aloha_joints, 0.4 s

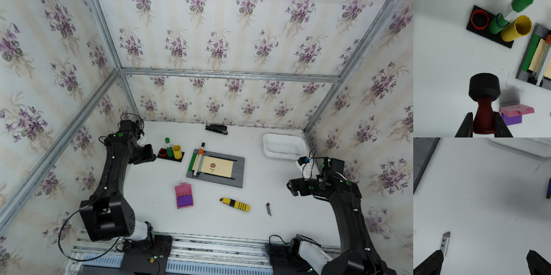R joints -17 62 52 -54 -15 -28, 254 -330 165, 48 13 -87, 26 -97 1, 88. L joints 13 82 78 -67 11 -4, 307 346 206, 35 -12 -93, 22 -95 21, 23. Camera -127 58 889, 65 4 -76, 7 -100 1
[0.235, 1.438, 1.368, -1.175, 0.199, -0.064, 0.24, -0.291, 1.090, 0.914, -0.946, -0.258, -0.482, 0.93]

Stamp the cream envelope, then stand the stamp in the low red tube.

[0.227, 1.629, 1.526, -1.204, 0.198, -0.446, 0.13, -0.291, 1.090, 0.914, -0.946, -0.258, -0.482, 0.94]
